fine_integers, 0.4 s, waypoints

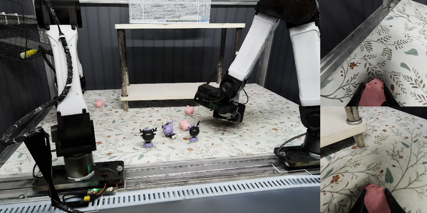R 294 -205 18, 69 -53 -50, -61 -79 0, 30. L 429 450 18, 63 44 -64, 57 -82 0, 32. Camera -445 175 364, 92 -12 -37, -13 -99 0
29381,-20502,1751,23428,-7948,13478,3050,42856,44970,1784,-25162,-7924,-11784,3179

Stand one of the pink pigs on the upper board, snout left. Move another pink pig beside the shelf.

29276,-19562,5849,24970,-6165,13573,2502,42414,44602,2355,-25107,-8104,-11557,2646
